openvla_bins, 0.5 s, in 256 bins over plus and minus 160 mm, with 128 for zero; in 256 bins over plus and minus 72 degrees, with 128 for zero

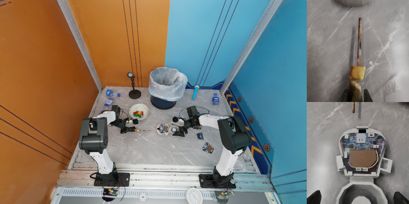R 147 197 915, -78 40 48, 3 -75 67, 87. L -141 198 910, 64 45 62, 2 80 -60, 19. Camera 865, 1 -64 -77

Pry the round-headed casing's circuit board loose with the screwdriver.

97 122 123 127 147 112 251 127 133 133 128 128 128 0
